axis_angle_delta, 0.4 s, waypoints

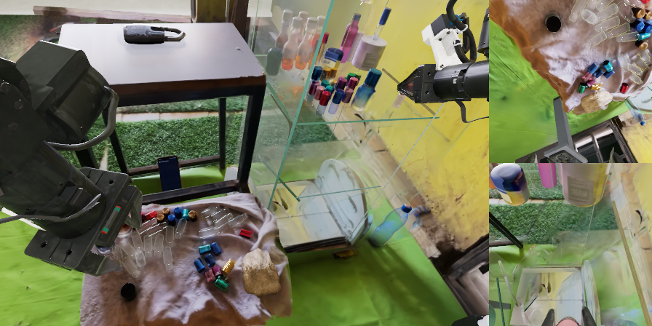R 439 -378 288, 81 -1 -59, 0 -100 0, 16. L 206 164 224, 9 -30 -95, 87 -44 22, 50. Camera 6 95 568, 66 -23 -71, -22 -97 12

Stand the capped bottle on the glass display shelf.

right position: 0.2 0.0 -0.3; rotation: 0.45 0.76 0.47 0.7; gripper: 1.1
left position: 0.0 0.0 0.0; gripper: 5.0
